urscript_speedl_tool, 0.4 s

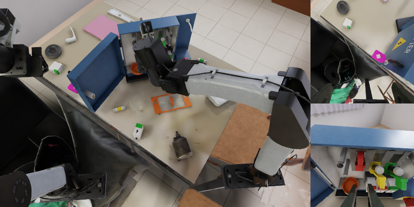R -17 482 464, -20 39 90, 97 -8 25, 19. L -325 389 305, -5 89 46, 100 1 8, 92. Camera 693, 2 88 47, 100 -2 0

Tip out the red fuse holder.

speedl(in_tool([0.022, 0.001, 0.036, 0.00, -0.10, -0.01]), a=5) # right
rq_move(203) # right
speedl(in_tool([0.000, 0.000, 0.000, 0.00, 0.00, 0.00]), a=5) # left
rq_move(0) # left
